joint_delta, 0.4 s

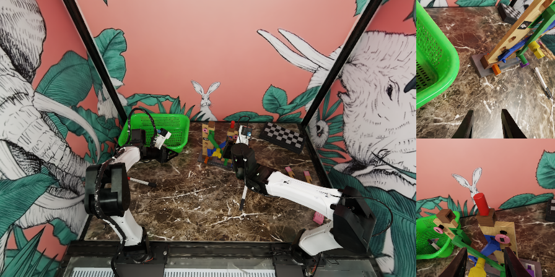R joints 49 85 58 11 41 28, 376 -53 277, 97 10 -22, 3 -96 -29, 42. L joints 7 100 64 -25 52 23, 398 216 142, 38 -76 -53, -63 -63 45, 32. Camera -122 54 879, 64 0 -77, 1 -100 1

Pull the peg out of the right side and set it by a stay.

R433457564395357324501 L500500500500500500501
